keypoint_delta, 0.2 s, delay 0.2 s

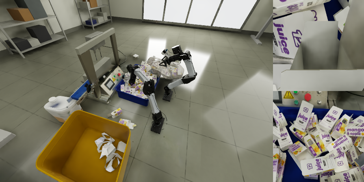R 262 577 1018, -76 53 37, 39 -7 92, 95. L -54 811 954, -15 96 24, 19 -21 96, 43. Camera 1017, 0 70 71, 100 0 0

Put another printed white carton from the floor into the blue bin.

R500500500500500500500500500 L522530546497500497515501504
